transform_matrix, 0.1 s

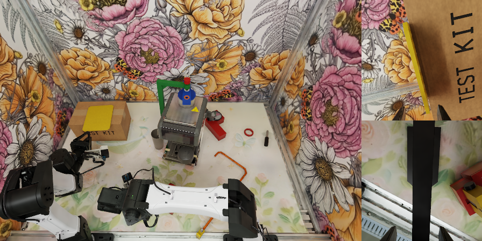R 83 90 154, 22 12 -97, 48 -88 -1, 44. L 389 370 148, 99 -5 -10, -9 23 -97, 35. Camera -124 -52 883, 64 1 -77, 1 -100 -1
right matrix: 0.852 0.476 0.220 0.083 0.459 -0.880 0.125 0.090 0.252 -0.006 -0.968 0.154; gripper: 0.044
left matrix: -0.067 -0.085 0.994 0.389 -0.973 0.227 -0.047 0.370 -0.222 -0.970 -0.098 0.148; gripper: 0.035

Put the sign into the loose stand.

left matrix: -0.137 -0.136 0.981 0.392 -0.981 -0.117 -0.153 0.355 0.136 -0.984 -0.117 0.139
